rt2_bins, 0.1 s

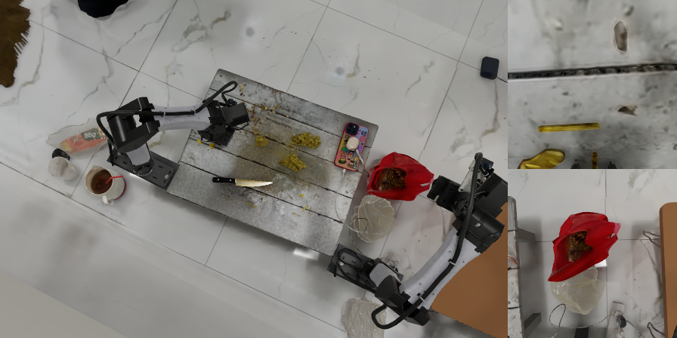R 275 -439 305, 46 2 -89, 2 -100 -2, 92. L 190 222 13, -1 1 -100, 1 -100 -1, 14. Camera -85 -43 1428, 16 8 -98, 44 -90 0

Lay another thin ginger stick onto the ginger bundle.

0 128 128 128 128 128 128 0 128 128 128 128 128 128 252
